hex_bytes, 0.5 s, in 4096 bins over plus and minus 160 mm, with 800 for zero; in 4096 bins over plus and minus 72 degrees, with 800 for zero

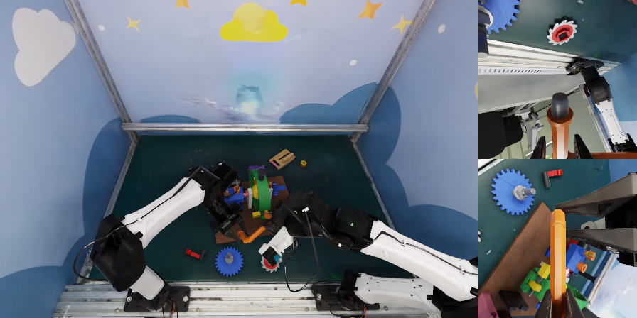R 95 647 284, -61 73 31, -60 -68 43, 13. L 20 687 268, 59 68 -43, 76 -29 57, 25. Camera 879, 1 77 64, 100 -2 0

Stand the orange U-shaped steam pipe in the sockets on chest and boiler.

7FE7FE802800800800FFF8148496057DE80C812B9A
